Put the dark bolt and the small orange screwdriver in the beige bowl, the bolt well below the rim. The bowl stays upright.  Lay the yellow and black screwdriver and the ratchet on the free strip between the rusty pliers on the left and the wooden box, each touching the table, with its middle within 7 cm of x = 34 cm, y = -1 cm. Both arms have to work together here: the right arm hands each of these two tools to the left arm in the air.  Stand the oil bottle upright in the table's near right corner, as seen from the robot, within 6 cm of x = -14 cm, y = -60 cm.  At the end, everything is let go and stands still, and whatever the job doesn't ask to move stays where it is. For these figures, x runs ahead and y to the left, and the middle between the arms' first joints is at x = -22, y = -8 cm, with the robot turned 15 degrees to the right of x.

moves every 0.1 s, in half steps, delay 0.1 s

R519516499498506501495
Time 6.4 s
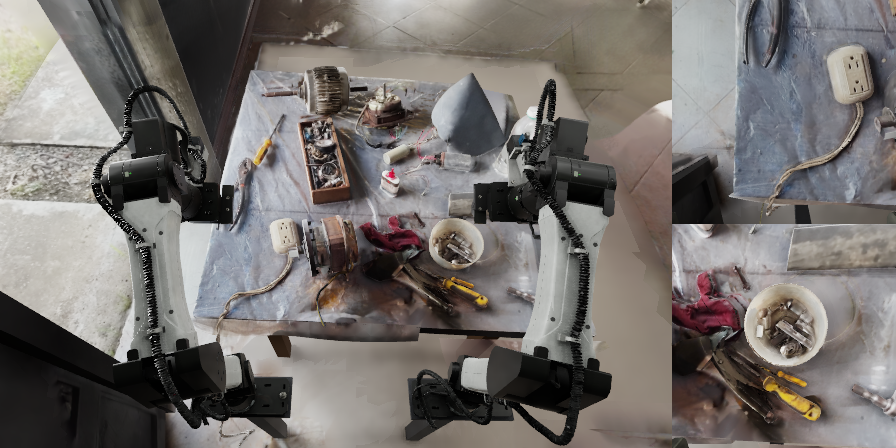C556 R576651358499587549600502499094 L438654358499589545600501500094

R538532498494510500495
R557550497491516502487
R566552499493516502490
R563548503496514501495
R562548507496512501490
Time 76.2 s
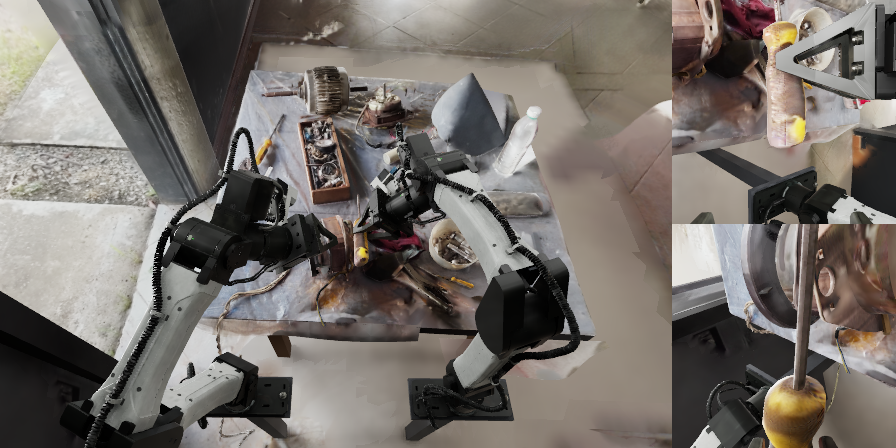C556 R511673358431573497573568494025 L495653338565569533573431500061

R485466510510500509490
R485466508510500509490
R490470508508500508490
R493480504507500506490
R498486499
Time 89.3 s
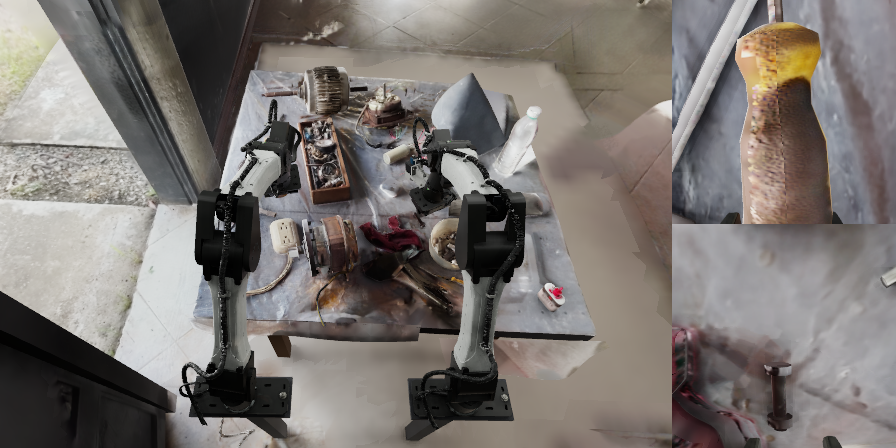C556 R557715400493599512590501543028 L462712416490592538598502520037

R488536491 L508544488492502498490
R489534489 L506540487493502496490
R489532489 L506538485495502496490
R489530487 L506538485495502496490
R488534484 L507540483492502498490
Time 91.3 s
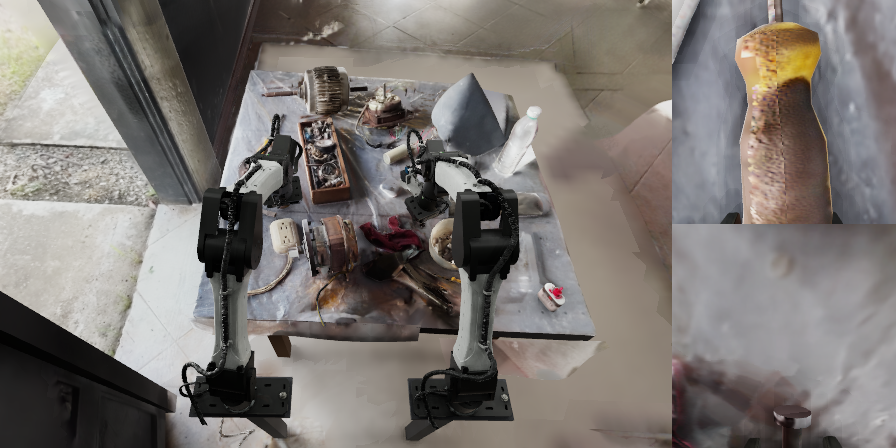C556 R555723400493599510589501545028 L463721414492593535598501519037

hold
R501502498499500502472 L499498502499500502517
R501502498500500500472 L500498500499500502517
R497500495499500504490 L499498502500500500515
R498502493497500503490
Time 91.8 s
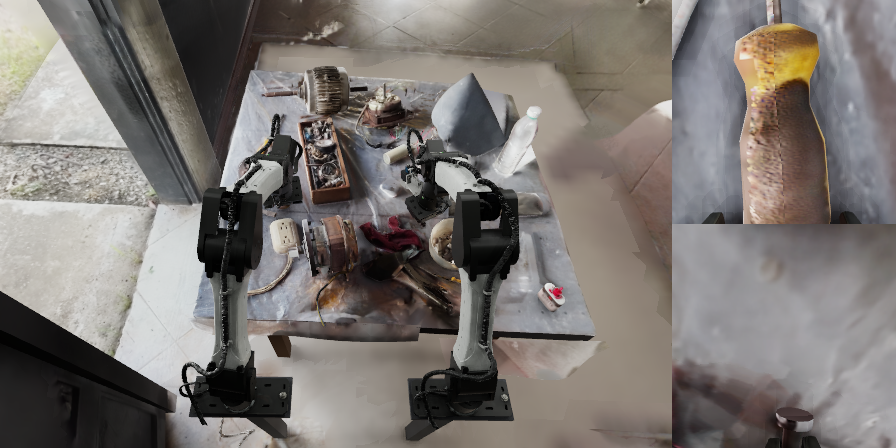C556 R556723401495599512589500545011 L463721414492593535598501519052

R498502493497500503490
R498502493
R498502493
R498502493
R497502495
R497500495
R497500495
R497500495
R497500497
R497500497
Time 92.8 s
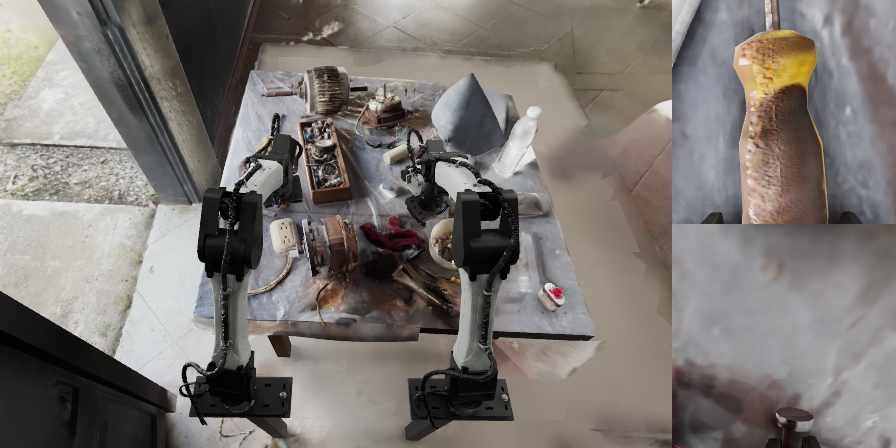C556 R556723401494599512590500545011 L463721415492593536598501519053

R497500497
R497500497
R497500497
R497500497
R497500497
R497484495 L499490496
R498466491 L500480494
R499448489 L501468490
R499430487 L502458486
R504400495 L502452484
R507370504509500498490 L503444482
R508364510513500497490 L504442485
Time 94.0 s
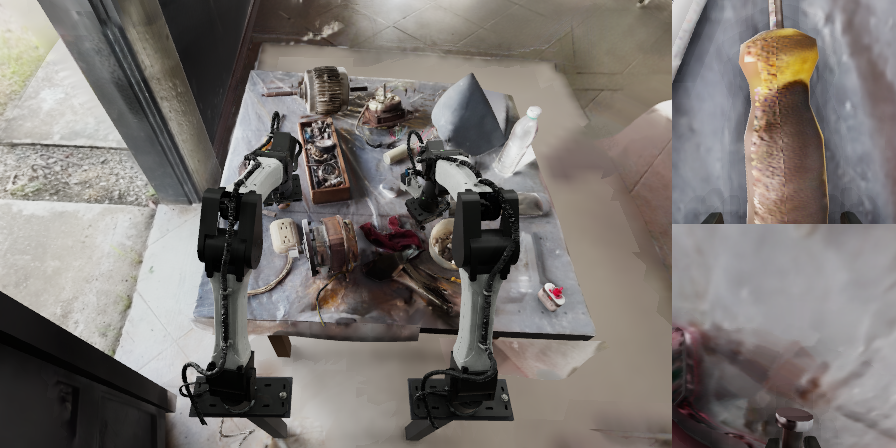C556 R555720397492600504589505545011 L463719414492594533598502519053

R527368493514494495490 L505430481
R545380473510488494490 L508418477506500500500
R558392464507486496490 L508410477508500500500
R572412457508480494490 L511406476508498500500
R576432450506474493490 L510406472508498500500
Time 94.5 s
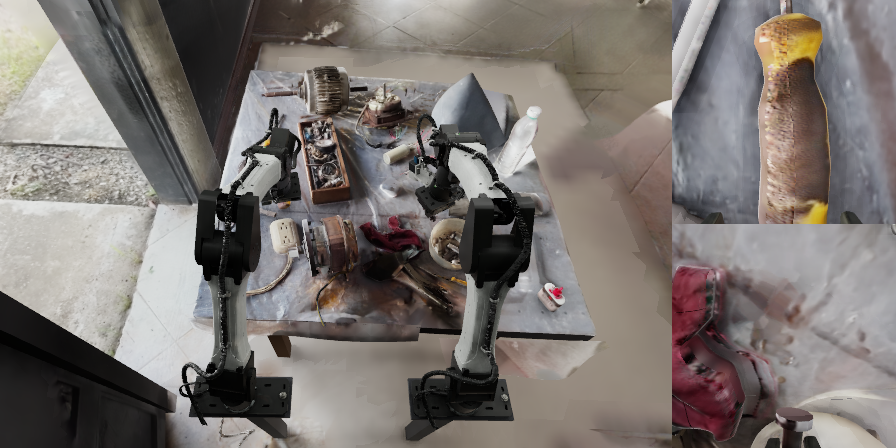C556 R561705393492600505588505548011 L463713411492594533598502519053

R575450444504470493490 L508408469506498500500
R570478449504470493490 L510404463506498500500
R564500455506470493490 L513400460506498500500
R549500474510476494490 L514412462506498500500
R533506501516482494490 L516418465
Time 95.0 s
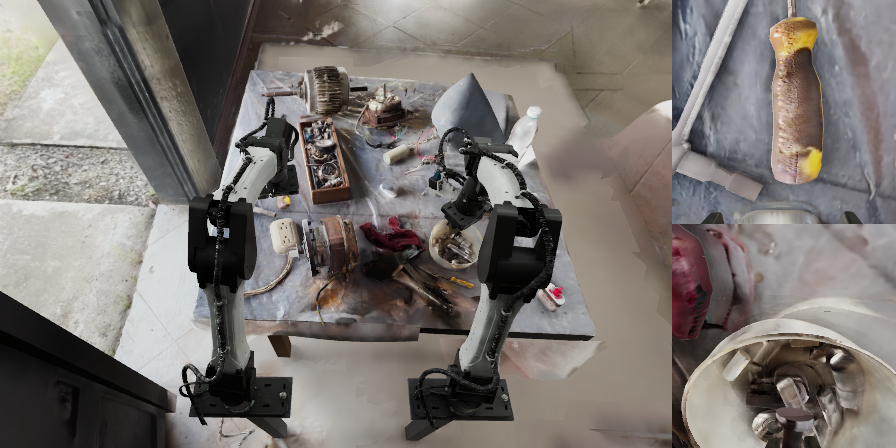C556 R573709379491600496581509558011 L463702407492594534598502519053

R521506520521488493490 L513428468
R516506525522490494490 L512434470
R515500529521494493490 L510438472504496501500
R516494531521496493490 L509440474506496502500
R516490531521498493490 L509444475506496502500
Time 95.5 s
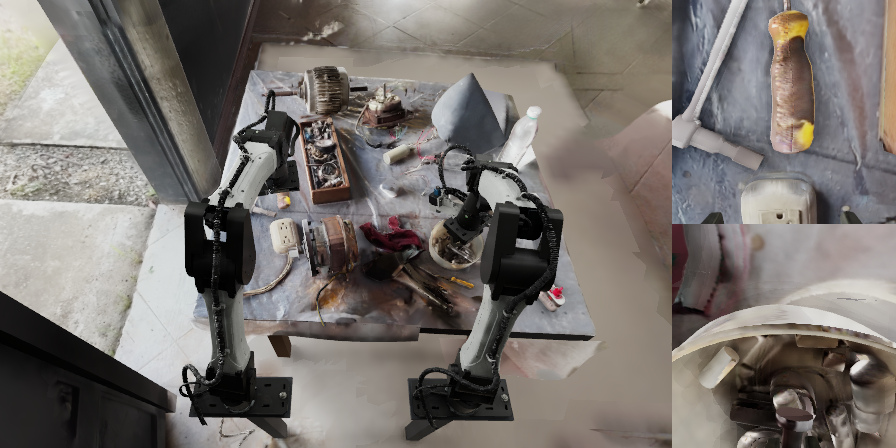C556 R574717378491600497578509562011 L464697405492594533598502518053

R515492527518498495490 L508446477508496500500
R516490525516498494490 L508446479508496500500
R515488527516498494490 L507446481508496500500
R516490525514498494490 L507448481508496500500
R515496523512498495490 L507448481508496500500
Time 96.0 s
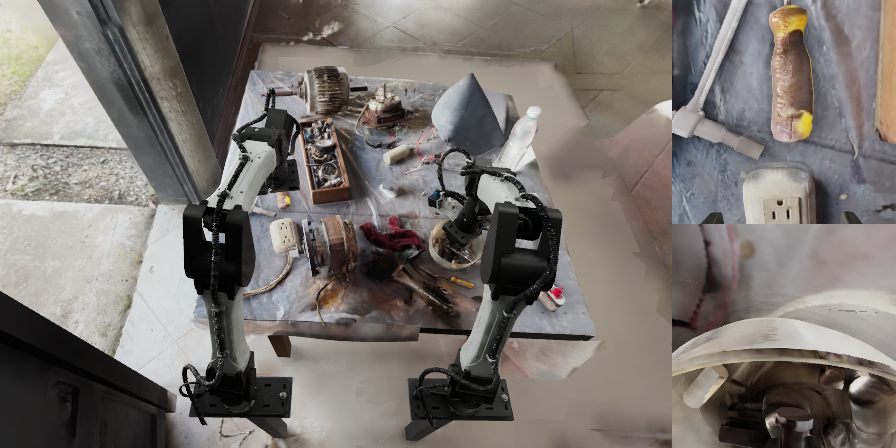C556 R574719378491600499578507562011 L464695404492594532598502518053

R515496523512498495490 L507450481508496500500
R515496523512498495490 L509452484508496500500
R515496523512498493490 L508452486510496501500
R516494523512498493490 L508454486510496501500
R517494521512498493490 L508454486510496501500
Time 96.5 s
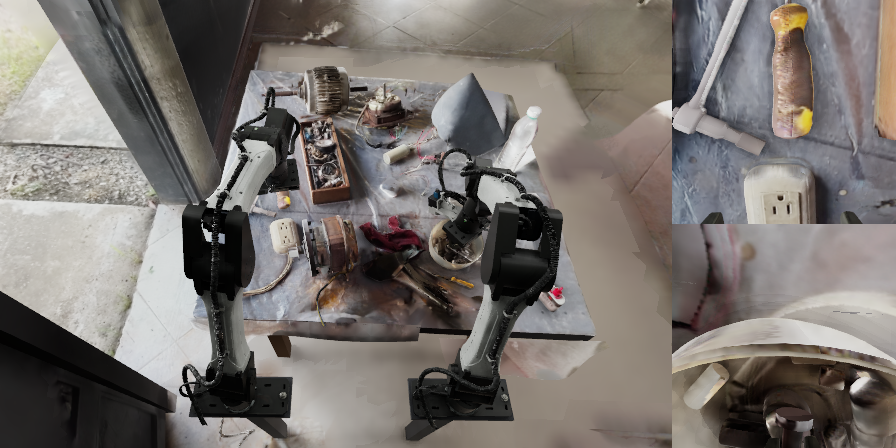C556 R574719378491600500578508562011 L464694403492595532598502518053

R516494523510498492490 L508456486508496500500
R517494521510498492490 L506462487508496502500
R516494523510498492490 L500480492
R517494521510498492490 L497496497
R517494521510498492490 L496506499
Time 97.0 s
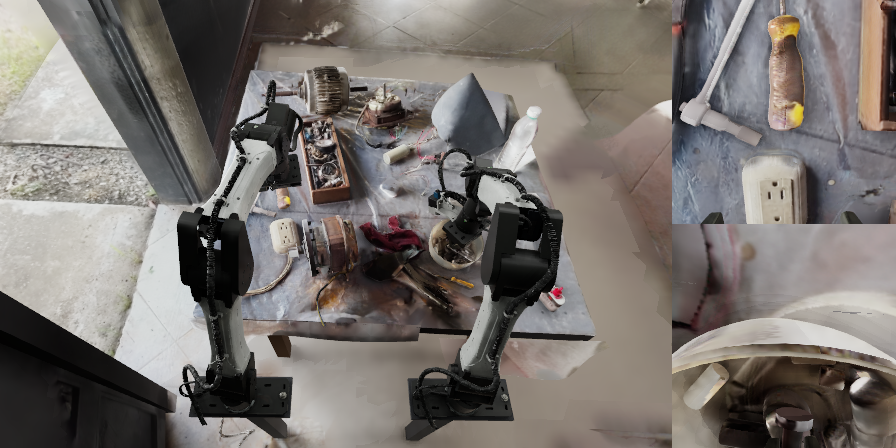C556 R574719378491600500578507562011 L465688402492593536598501520053

R516494523510498492490 L498508499
R516494523510498492490 L500508500
R517494521510498492490 L500506500
R516494523510498492490 L500506500
R516494523510498492490 L500506500
R516494523510498492490 L500506500
R517494521510498492490 L500506500
R516494523510498492490 L500506500
R516494523510498492514 L500506500
R517494521510498492512 L500506500
R517494521510498492509 L500506500
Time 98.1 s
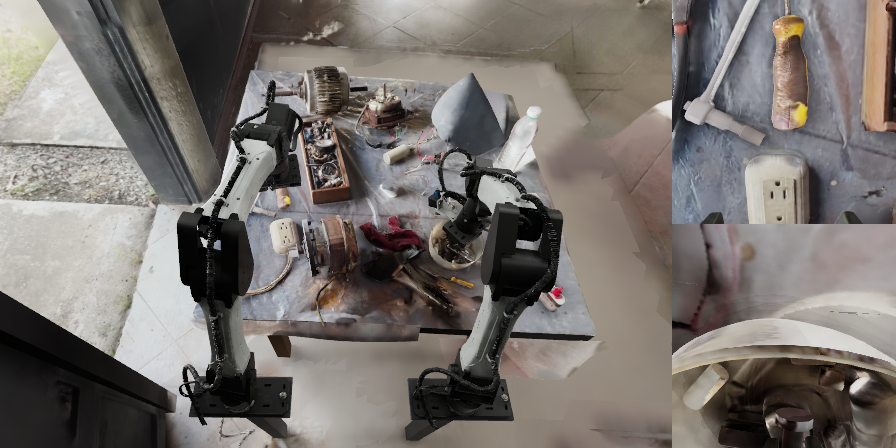C556 R574719378491600501578507562017 L465688402491593536598502521053

R514494516508498494500 L500506500
R514494516508498494500 L500506500
R512494516508500494500 L500506500
R509470513505500495500 L500506500
R508444508505502495500 L500506500
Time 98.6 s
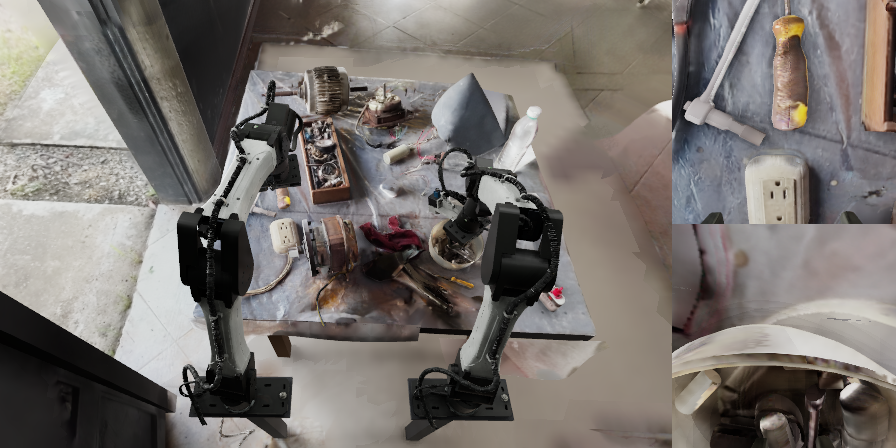C556 R575719379491600502577506564022 L465688402491593536598502521053

R506404500505500495500 L500506500
R503366488 L500506500
R505368452505490505500 L500504500
R509386422506480510500
R515428392506470516500
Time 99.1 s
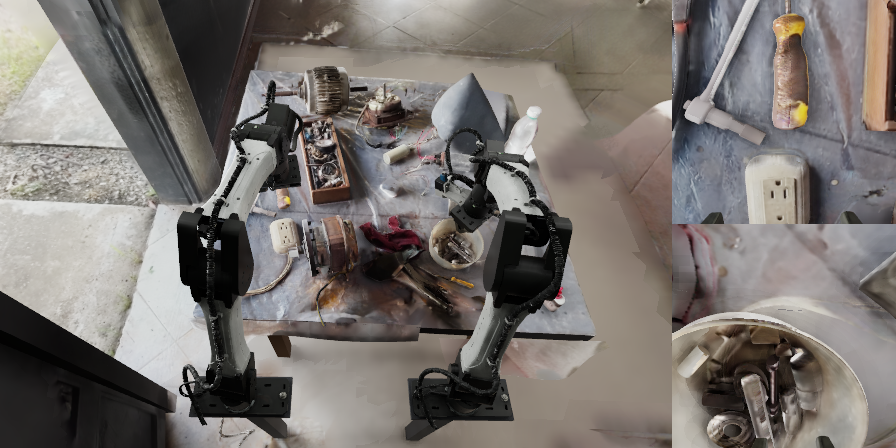C556 R579702382495599514575495565022 L465688402491593536598502521053

R510464380504462524500
R493484405500466523500
R488484416506462524504
R487482418512458526500
R483480425512462526500
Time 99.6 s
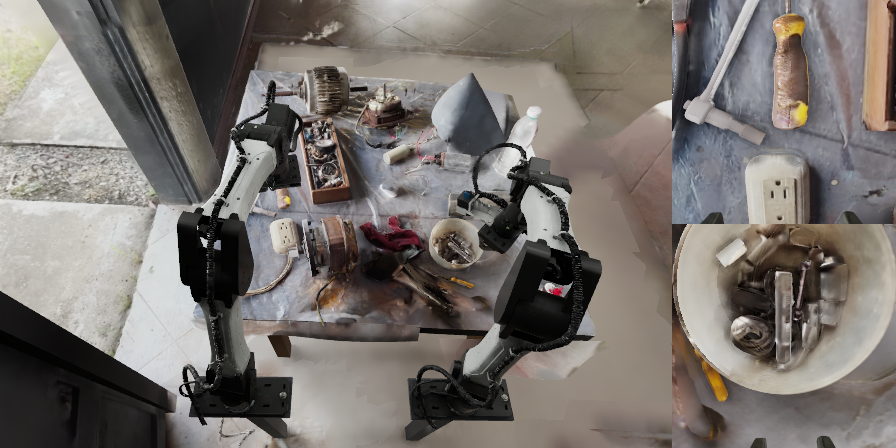C556 R586700365485598516564497577025 L465688402491593536598502521053

R488476430512466524500
R478478438512466524500
R472482436508468525500
R473480441506472522500
R467478454504478522500
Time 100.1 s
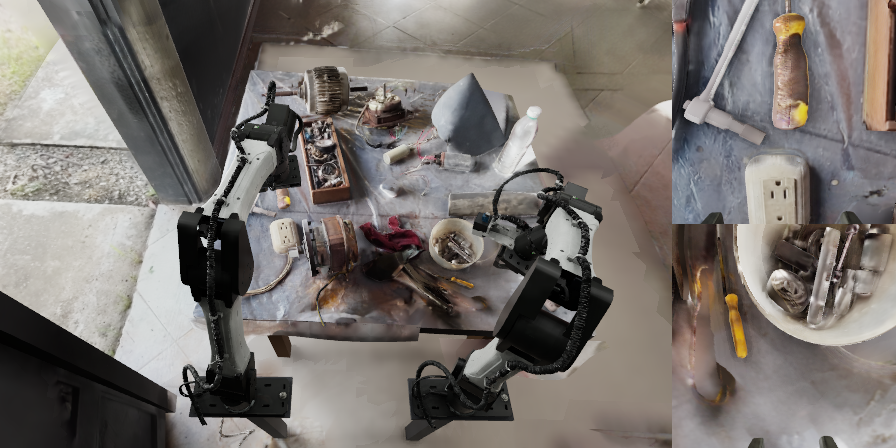C556 R591700356478595521553494585025 L465688402491593536598502521053

R462480456504480522500
R462480458502484521500
R462480458501486521500
R463478461501488521500
R463478461501488521500
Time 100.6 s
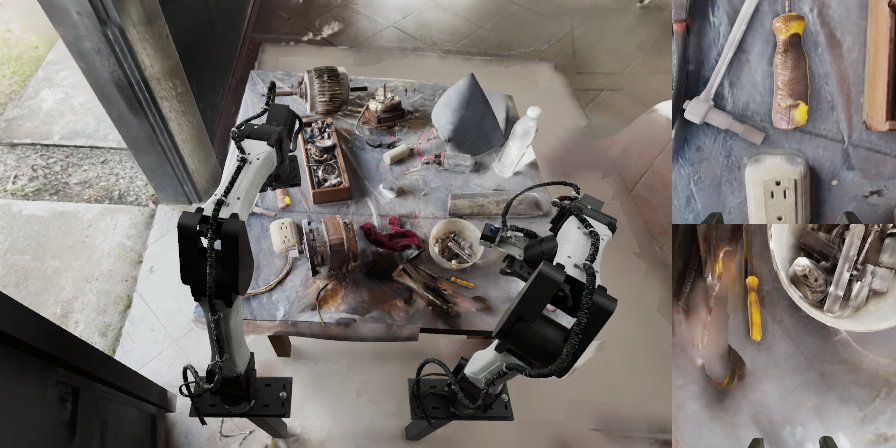C556 R593699351473593523544491589025 L465688402491593536598502521053

R463480461501488521500
R459480466499490520500
R456480471499492520500
R455478475497496520500
R456478478497498520500
